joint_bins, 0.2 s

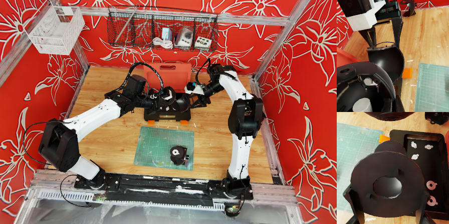R joints 11 125 112 -79 -45 -92, 389 -112 155, -14 68 -72, 98 19 -1, 59. L joints -31 86 64 -16 30 39, 321 16 220, 33 -78 -54, -94 -22 -25, 4. Camera -153 -9 897, 54 1 -84, 6 -100 2

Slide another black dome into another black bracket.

127 127 126 130 128 128 126 128 127 127 128 127 128 0
